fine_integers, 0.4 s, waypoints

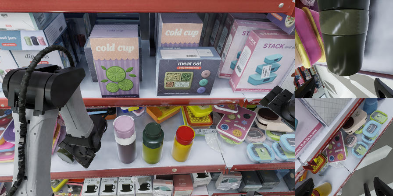R 268 -414 360, 57 -37 -74, -73 -64 -25, 93. L 305 280 96, 28 61 -74, -32 -67 -67, 92. Camera -86 3 757, 73 -3 -68, -3 -100 1
26771,-41437,36010,25467,-13064,11049,9287,30467,27997,9597,-23521,5299,-1930,9217

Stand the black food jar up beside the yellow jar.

26766,-41462,36004,25467,-13062,11044,9319,37734,29588,4842,-24556,5421,-1500,9320
